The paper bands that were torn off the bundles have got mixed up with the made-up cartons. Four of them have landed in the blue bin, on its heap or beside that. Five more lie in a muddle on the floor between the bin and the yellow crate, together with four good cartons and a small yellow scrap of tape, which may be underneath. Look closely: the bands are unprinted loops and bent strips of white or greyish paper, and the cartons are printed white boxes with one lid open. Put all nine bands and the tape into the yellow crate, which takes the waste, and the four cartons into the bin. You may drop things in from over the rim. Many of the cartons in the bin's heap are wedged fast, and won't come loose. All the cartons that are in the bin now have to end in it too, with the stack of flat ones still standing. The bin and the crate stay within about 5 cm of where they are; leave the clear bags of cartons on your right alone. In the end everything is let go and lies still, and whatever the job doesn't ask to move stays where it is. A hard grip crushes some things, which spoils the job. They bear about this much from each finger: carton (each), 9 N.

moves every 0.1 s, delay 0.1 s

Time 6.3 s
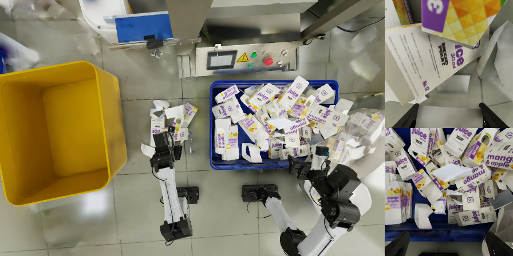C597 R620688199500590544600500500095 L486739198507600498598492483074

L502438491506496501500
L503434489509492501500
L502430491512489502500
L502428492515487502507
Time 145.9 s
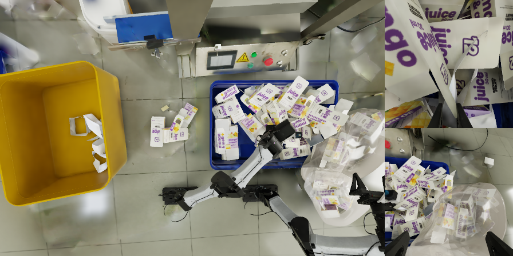C597 R670662187518564574598480494095 L622741213557582492504488401018

L499502500500500500507
L491493498
L483485496
L473474492
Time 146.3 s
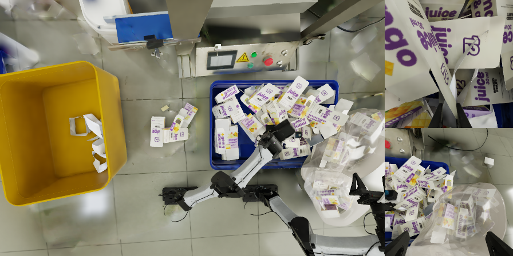C597 R670662187518564574598480494095 L622742213557582493504489401017

L466462489
L464448489500499499500
L464437492502496498500
L471426495505492495500
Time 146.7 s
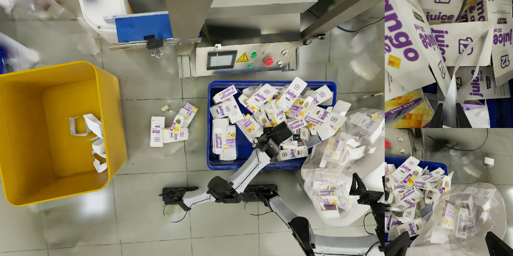C597 R670662187518564574598480494095 L615733210558581493505489401017

L479421497507488493500
L486420499508484492500
L492419501509483490500
L495419501509483489500
